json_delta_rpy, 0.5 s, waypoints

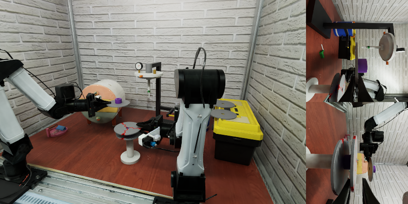R 221 -96 148, 10 99 -5, -1 5 100, 19. L 307 92 202, 44 -90 -1, 1 0 100, 4. Camera -350 -300 462, 92 24 -32, 25 -97 0

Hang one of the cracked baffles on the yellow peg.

{"right": {"position": {"x": 2.7, "y": 0.8, "z": -1.6}, "rotation": {"roll": -0.1, "pitch": 0.1, "yaw": -0.8}, "grip": 0.20}, "left": {"rotation": {"roll": -0.1, "pitch": -0.1, "yaw": 0.0}, "grip": 0.00}}
